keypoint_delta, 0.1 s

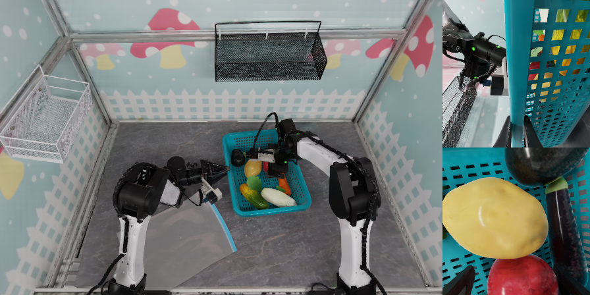R 181 842 585, -31 91 25, 10 -24 97, 85. L 16 785 526, 97 0 23, 0 100 -1, 12. Camera 887, 0 78 63, 100 0 0

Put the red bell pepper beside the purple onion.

R502509505502503502509497509 L500500500500490500500510500
